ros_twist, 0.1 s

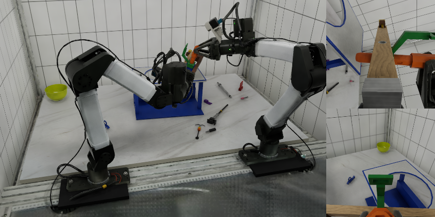R 298 -116 326, 46 87 -17, 89 -46 3, 23. L 224 -53 255, 88 -48 -3, -11 -26 96, 24. Camera -759 259 685, 85 -19 -49, -22 -98 0

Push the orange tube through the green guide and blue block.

right_twist: {linear: {x: 0.000, y: 0.000, z: 0.000}, angular: {x: -0.02, y: -0.03, z: -0.04}}
right_gripper: {position: 0.000}
left_twist: {linear: {x: 0.000, y: 0.000, z: 0.000}, angular: {x: -0.01, y: -0.03, z: 0.03}}
left_gripper: {position: 0.000}
